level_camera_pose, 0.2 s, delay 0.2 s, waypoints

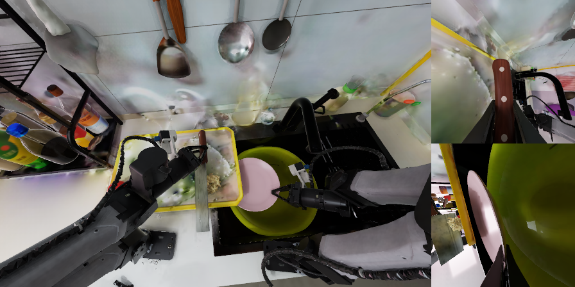R 187 571 100, -78 58 25, 56 82 -14, 5. L -59 442 209, 59 39 71, 51 -86 5, 27. Camera 551, -3 88 47, 100 4 0
R547643275422558525556582486005 L485610302559539571551414505027

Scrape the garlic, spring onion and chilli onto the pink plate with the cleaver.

R545642273421556523554583484000 L486607302561533572547412500003
